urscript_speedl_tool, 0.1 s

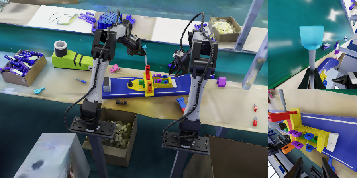R 204 866 885, -56 82 -10, 82 57 5, 38. L 60 906 1093, 73 69 -1, 68 -73 5, 9. Camera 970, 0 74 67, 100 0 0

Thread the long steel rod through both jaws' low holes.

speedl(in_tool([0.000, 0.000, 0.000, 0.00, 0.00, 0.00]), a=5) # right
rq_move(149) # right
speedl(in_tool([0.025, 0.011, -0.010, 0.00, 0.00, 0.00]), a=5) # left
rq_move(255) # left
